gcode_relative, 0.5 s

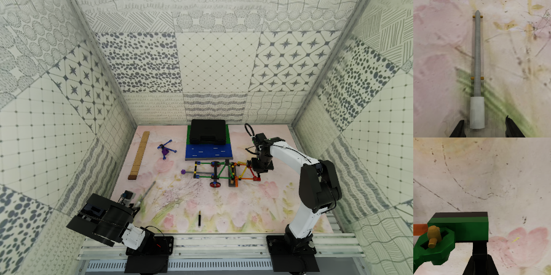R 325 -222 80, 2 0 -100, -5 -100 0, 10. L 160 416 28, 61 -34 -72, -43 -90 5, 38. Camera -99 53 877, 64 0 -77, -1 -100 -1

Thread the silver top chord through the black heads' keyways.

T1 G91 G1 X0.0 Y0.0 Z0.0 A0.0 B0.0 C0.0 S0.0
T2 G91 G1 X4.2 Y-2.2 Z-9.8 A0.1 B-0.2 C0.0 S38.5
